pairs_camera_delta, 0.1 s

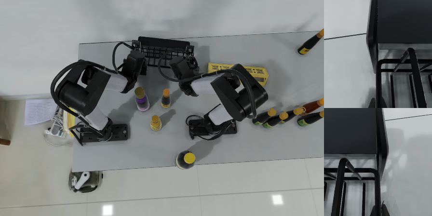R 112 -197 1007, 11 -55 83, 99 12 -5, 3. L -108 -222 1014, 9 -57 82, 99 11 -3, 3. Camera 939, 0 -28 -96

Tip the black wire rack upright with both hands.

R: position x=-2 y=-1 z=+1 rotation rx=-0.6 ry=-0.1 rz=-0.4 grip=-2 | L: position x=+0 y=+0 z=+0 rotation rx=+0.0 ry=+0.0 rz=+0.0 grip=-3
